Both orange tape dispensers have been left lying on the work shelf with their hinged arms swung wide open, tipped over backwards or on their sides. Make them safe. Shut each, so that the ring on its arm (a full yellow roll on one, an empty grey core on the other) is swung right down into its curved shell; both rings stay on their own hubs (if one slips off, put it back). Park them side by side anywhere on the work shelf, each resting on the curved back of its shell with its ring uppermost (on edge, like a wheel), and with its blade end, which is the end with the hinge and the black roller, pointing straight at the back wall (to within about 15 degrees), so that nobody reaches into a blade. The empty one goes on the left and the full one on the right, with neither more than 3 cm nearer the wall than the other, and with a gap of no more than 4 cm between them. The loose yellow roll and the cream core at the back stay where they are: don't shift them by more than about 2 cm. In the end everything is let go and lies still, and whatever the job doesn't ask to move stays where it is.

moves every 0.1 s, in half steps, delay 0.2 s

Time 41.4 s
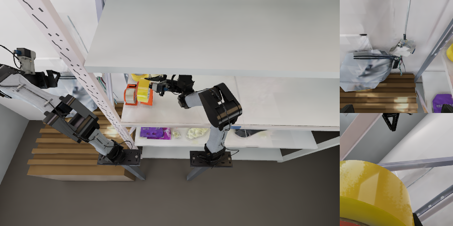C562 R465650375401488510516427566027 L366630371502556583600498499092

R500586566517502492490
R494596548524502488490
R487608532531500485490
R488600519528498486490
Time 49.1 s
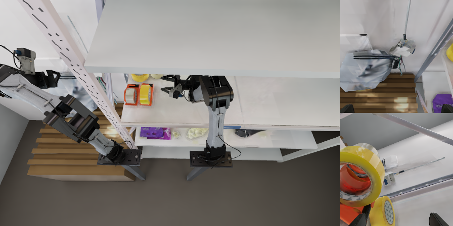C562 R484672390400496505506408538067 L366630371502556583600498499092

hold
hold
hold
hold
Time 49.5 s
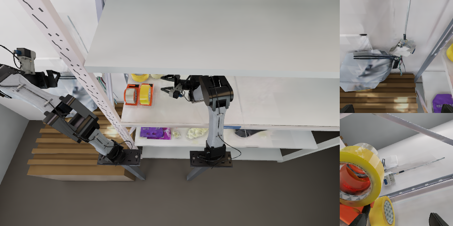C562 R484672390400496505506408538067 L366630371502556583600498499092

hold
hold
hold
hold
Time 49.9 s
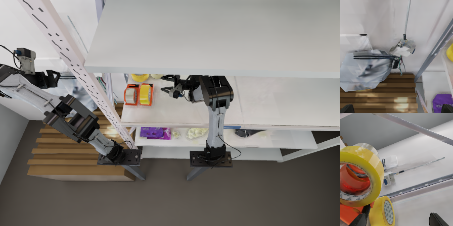C562 R484672390400496505506408538067 L366630371502556583600498499092

done
